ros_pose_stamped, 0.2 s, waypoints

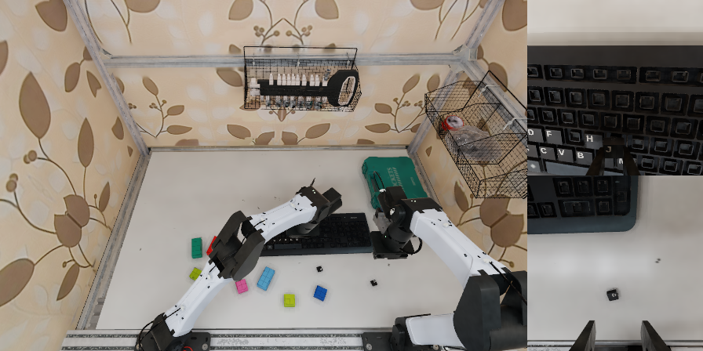R 220 -285 103, -1 0 -100, 0 -100 0, 36. L 330 -45 38, 21 16 -96, 5 -99 -16, 14. Camera -123 52 905, 63 1 -78, 0 -100 -1
right_pose: {position: {x: 0.2196, y: -0.2848, z: 0.1034}, orientation: {x: -1.000, y: 0.001, z: 0.005, w: 0.001}}
right_gripper: {position: 0.0356}
left_pose: {position: {x: 0.3303, y: -0.0453, z: 0.0379}, orientation: {x: -0.991, y: -0.016, z: -0.108, w: 0.081}}
left_gripper: {position: 0.0142}

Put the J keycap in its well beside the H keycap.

right_pose: {position: {x: 0.2202, y: -0.2845, z: 0.1031}, orientation: {x: -1.000, y: -0.001, z: 0.003, w: 0.003}}
right_gripper: {position: 0.0361}
left_pose: {position: {x: 0.3290, y: -0.0437, z: 0.0334}, orientation: {x: -0.991, y: -0.020, z: -0.104, w: 0.082}}
left_gripper: {position: 0.0078}
